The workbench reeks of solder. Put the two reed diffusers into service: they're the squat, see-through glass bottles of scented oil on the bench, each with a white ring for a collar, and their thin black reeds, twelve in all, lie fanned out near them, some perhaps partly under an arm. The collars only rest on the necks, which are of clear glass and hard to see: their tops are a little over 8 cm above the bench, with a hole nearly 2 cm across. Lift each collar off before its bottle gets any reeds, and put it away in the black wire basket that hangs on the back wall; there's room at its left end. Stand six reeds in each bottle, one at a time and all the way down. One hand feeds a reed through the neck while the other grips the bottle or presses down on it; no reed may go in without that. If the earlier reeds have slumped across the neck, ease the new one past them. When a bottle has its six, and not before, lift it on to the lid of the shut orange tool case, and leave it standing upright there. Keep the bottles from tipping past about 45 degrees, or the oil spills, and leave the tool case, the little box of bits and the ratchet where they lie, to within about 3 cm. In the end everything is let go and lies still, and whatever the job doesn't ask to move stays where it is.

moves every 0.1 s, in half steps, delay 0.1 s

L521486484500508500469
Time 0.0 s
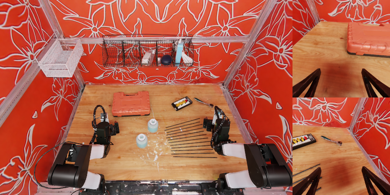C550 R607700374532536588594479474093 L441704370483548586598501518093

L542474465498514500469
L540472466500514500483
L545470460498516500500
L546484452492516502500
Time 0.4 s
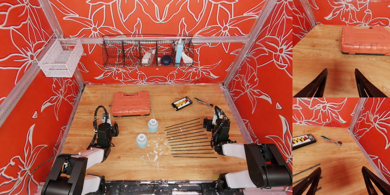C550 R607700374532536588594479474093 L447698366490545589599500511062

L556482442488520502500
L540490455490514502500
L534494455488512502500
L537496452488512502500
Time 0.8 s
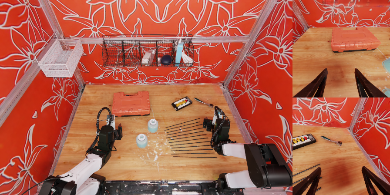C550 R607700374532536588594479474093 L456694359501547589600500499062

L550480445490516502500
L535480460496510501500
L533482463495508503500
L539482460495510503500
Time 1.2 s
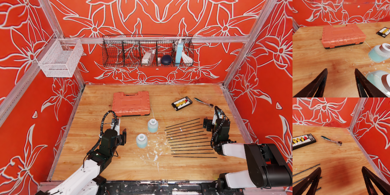C550 R607700374532536588594479474093 L464692352510549587599500488062

L553470451496514501500
L534466467500508500500
L530472467500506500500
L533480463498506500500
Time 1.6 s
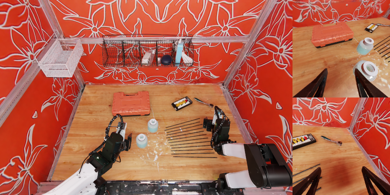C550 R607700374532536588594479474093 L473689345520550584597501477062

L548478454498512500500
L534476467500506500500
L524474477504502497500
L519478482504500497500
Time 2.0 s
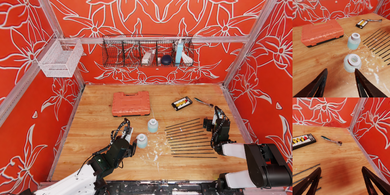C550 R607700374532536588594479474093 L481689337528553580594501466062

L519478484504500497500
L520476486504500497500
L515474491504498497500
L511474496505498495500
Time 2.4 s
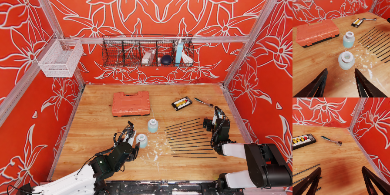C550 R607700374532536588594479474093 L486688333532553578592501461062

L507476496503496495500
L507480496504498497500
L509478496
L512478498504498497500
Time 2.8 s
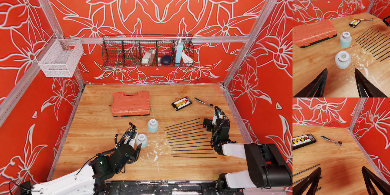C550 R607700374532536588594479474093 L488688331534553577591501459062

L506478501504496497500
L501478506505494497500
L499478506505494495500
L500478508505494495500
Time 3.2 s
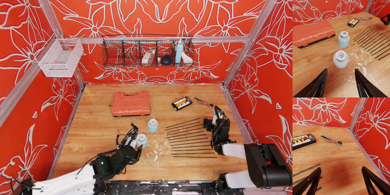C550 R607700374532536588594479474093 L489688330535554577591501458062

L500480508505494495500
L500480508505494497500
L499480506504496497500
L501484506
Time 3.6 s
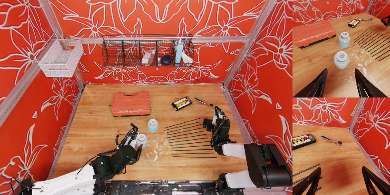C550 R607700374532536588594479474093 L489687330534553578591501459062

L498492502
hold
L498504498
hold
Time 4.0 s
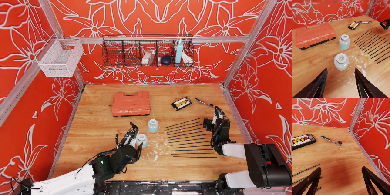C550 R607700374532536588594479474093 L489685331534552579592500460062

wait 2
L506514509
L510526520
L519540533
L522548538
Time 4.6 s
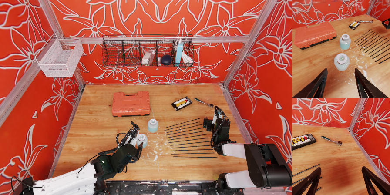C550 R607700374532536588594479474093 L489688333531553579593501462062

L524536528501506496500
L525522526505508493500
L527512523506508491500
L523516524505506493500
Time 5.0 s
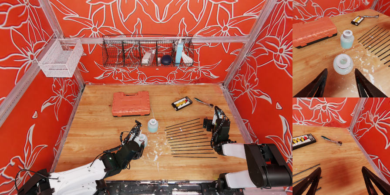C550 R607700374532536588594479474093 L491694337530554578593503462062

L518516517503506495500
L513514514503506495500
L513512514503506495500
L511516512501506496500
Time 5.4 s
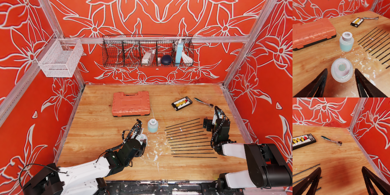C550 R607700374532536588594479474093 L493696341531553579593502462062

L511518512500506498500
L508518511500506498500
L508516509502506498500
L507510505502506498500
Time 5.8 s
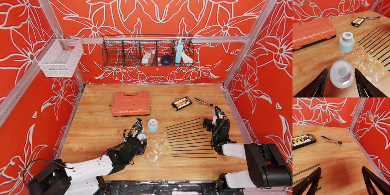C550 R607700374532536588594479474093 L494697343531553579593501462062

L506508501502506498500
L502508500
L502510498
L500512498
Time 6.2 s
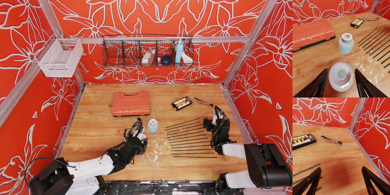C550 R607700374532536588594479474093 L495697343532552579592501462062

L499512496
L499512496
L502506498
hold
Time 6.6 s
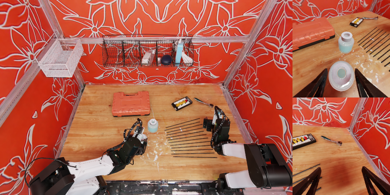C550 R607700374532536588594479474093 L495698343533552578592501460062

hold
hold
hold
hold
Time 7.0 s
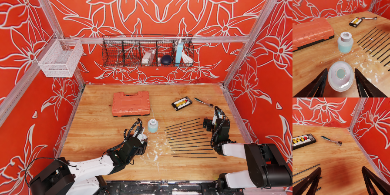C550 R607700374532536588594479474093 L495698343534552578591500460062

L498498500500498500472
L500496502500498500472
L500496502500500500485
L500496502500500500494
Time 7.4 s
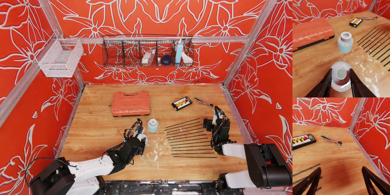C550 R607700374532536588594479474093 L495698343534552578592500460040

L500496502500500500494
L500496502500500500494
L500486502500498500504
L500476502
L500464502
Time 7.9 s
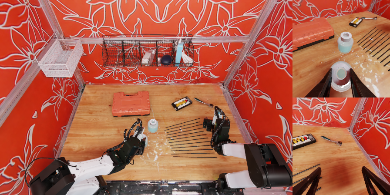C550 R607700374532536588594479474093 L495698343534552578591500460040

L500452502
L500446502
L500448502
L491424514
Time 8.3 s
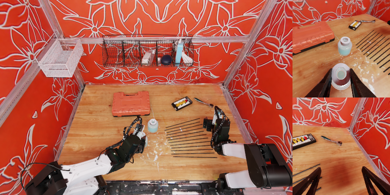C550 R607700374532536588594479474093 L496691343535551578591500460040

L480400524500494502500
L461392553502492502500
L450404569502490502500
L440430579501490506500
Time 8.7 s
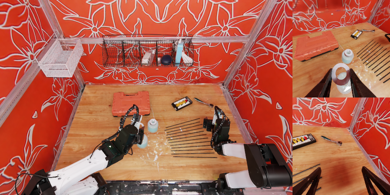C550 R607700374532536588594479474093 L490673353530547583594498467040

L445442580499494506500
L451438583501496504500
L454430587504496501500
L456424588506496499500
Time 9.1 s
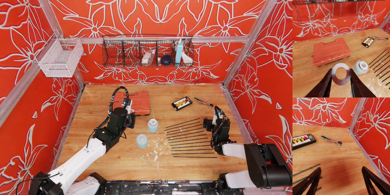C550 R607700374532536588594479474093 L478664368520547586597501477040

L456422588506496499500
L455422591506496499500
L455422591506496499500
L455424591506494499500
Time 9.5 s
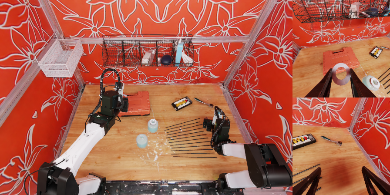C550 R607700374532536588594479474093 L470653383515544589599501484040

L455426591506494499500
L453426591506492499500
L451428591506492499500
L451428591506492499500
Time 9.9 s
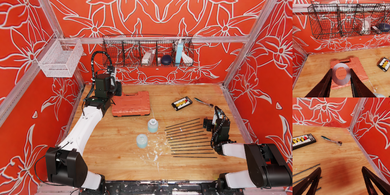C550 R607700374532536588594479474093 L460641399508540591600501491040

L449430590505490497500
L471456557
L491482524
L506502501494504499500
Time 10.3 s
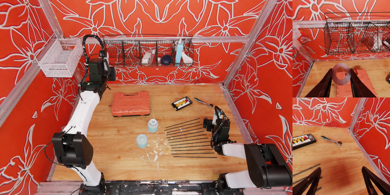C550 R607700374532536588594479474093 L451631413502535594600500498040

L510500498496504499500
L510496500
L509496502
L507498503
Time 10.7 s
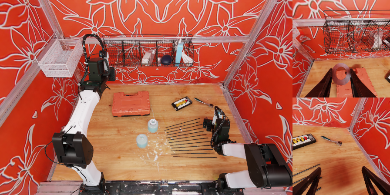C550 R607700374532536588594479474093 L451631412503537593600500497040

L507500503
L504500501
hold
hold
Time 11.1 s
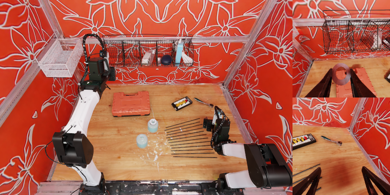C550 R607700374532536588594479474093 L452632413503537593600500496040

hold
L489494529502498500500
L476492556504496499500
L480494553
L471506559502494500500
L470504565502494500500
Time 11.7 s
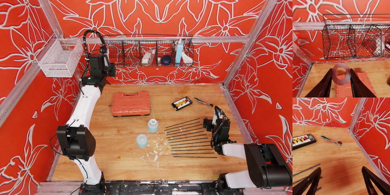C550 R607700374532536588594479474093 L451630420503536593600500497040

L471494569504494501500
L474502574
L478510572
L483512560
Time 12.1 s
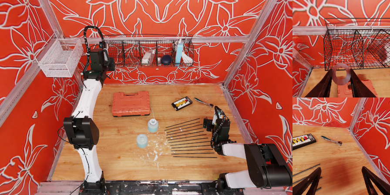C550 R607700374532536588594479474093 L448629432501533594600499499040

L485526550
L487534537492498500500
L487532535492498500500
L487530529492498500500
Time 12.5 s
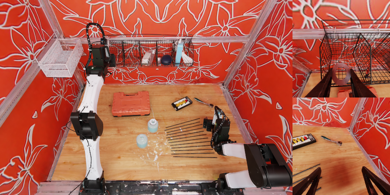C550 R607700374532536588594479474093 L448630441501532595600499499040

L485534519490498500500
L485536509490498500500
L487536505490498502500
L487534505492498502500
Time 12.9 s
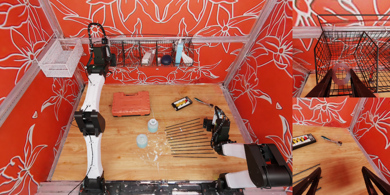C550 R607700374532536588594479474093 L448633444501535594600499499040

L487538507490498500500
L487544509490498500500
L487542509490498500500
L487534507492498502500
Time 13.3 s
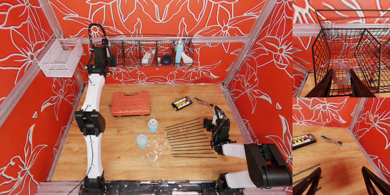C550 R607700374532536588594479474093 L448635445501536593600499499040

L487524505494498501500
L486520503
L486518503
L487518505
L489518504
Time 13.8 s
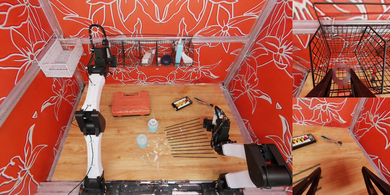C550 R607700374532536588594479474093 L447636445501538593600499499040

L493516504
L498512502
L500506500
hold
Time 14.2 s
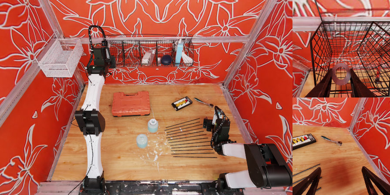C550 R607700374532536588594479474093 L446638446500539592600500500040

hold
hold
L500502500500500500514
L500502500500500500510
L500502500500500500506
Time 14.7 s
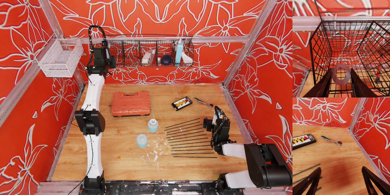C550 R607700374532536588594479474093 L446639446501540592600500499051

L500496500
L500496498
L500496498
L500496498
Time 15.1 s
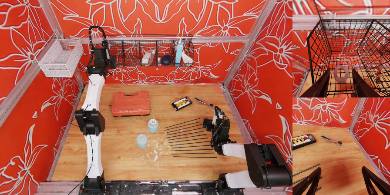C550 R607700374532536588594479474093 L446639446501539592600500499050

L499498496
L499498494
L499488465
L502480436
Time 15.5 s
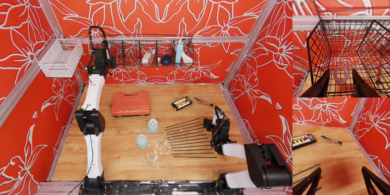C550 R607700374532536588594479474093 L446639446501538592600500499050

L502480436
L505476434
L511474433
L514468418504502499500
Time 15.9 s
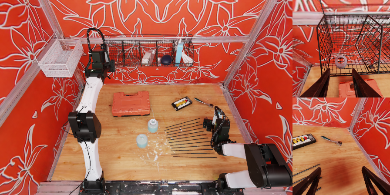C550 R607700374532536588594479474093 L446639436501541591600500499050

L530476416504506499500
L540468427510508500500
L556476432512512500500
L564482440514514499500
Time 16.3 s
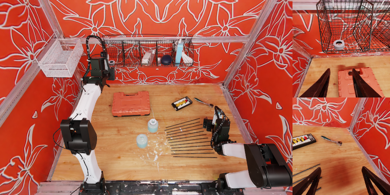C550 R607700374532536588594479474093 L449645420503548588600500496050

L563488447514514499500
L561488449514514499500
L545472469516510499500
L545472469516510499500
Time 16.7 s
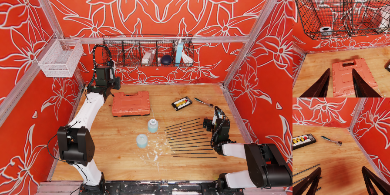C550 R607700374532536588594479474093 L458652410509551586599500489050

L548476464516510499500
L558492452512512500500
L546480466512510500500
L545478469514508499500
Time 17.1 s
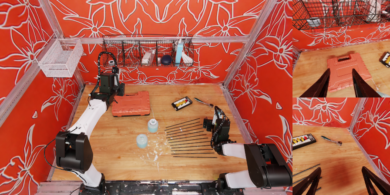C550 R607700374532536588594479474093 L466657403514552584599500483050

L544482465514508499500
L551496451512510500500
L542482467512508498500
L543480469514508497500
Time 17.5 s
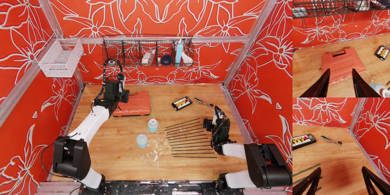C550 R607700374532536588594479474093 L471662396518554583598501478050

L545484469514508497500
L552500453510510498500
L543488469511508496500
L541488471511506496500
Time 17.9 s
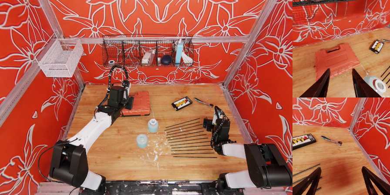C550 R607700374532536588594479474093 L479667387523555580596502471050

L543488469511506494500
L552500455509506494500
L545488469509506494500
L541488471511504494500
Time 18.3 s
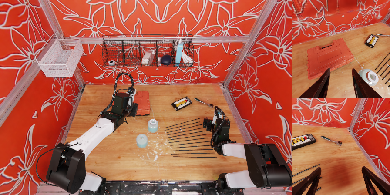C550 R607700374532536588594479474093 L485672381526557578594502466050

L543490469511504492500
L550504455509506492500
L543492469509506492500
L542490473509504492500
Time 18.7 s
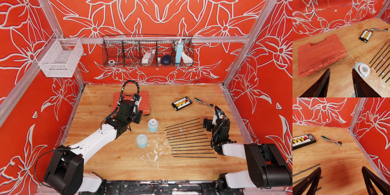C550 R607700374532536588594479474093 L492679372531559575592503460050

L545492471509504492500
L549500462507504493500
L543496469507504493500
L533490481508502490500
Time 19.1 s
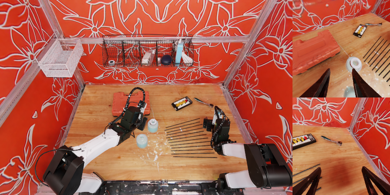C550 R607700374532536588594479474093 L497683366534560572590503456050

L530484486510500490500
L530484486508500490500
L532482486508500490500
L527478493508500490500
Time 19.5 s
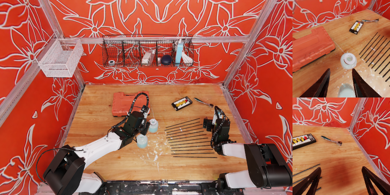C550 R607700374532536588594479474093 L501686362536561571588502453050

L522478496508498490500
L520480496508498490500
L520480496509498492500
L520482496507498493500
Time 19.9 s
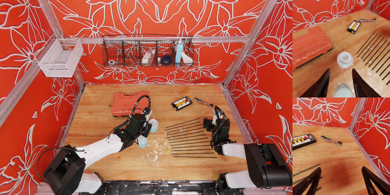C550 R607700374532536588594479474093 L503687360537561570588502452050

L520480498507498493500
L515480501506498491500
L511480504507498493500
L509480506507498493500
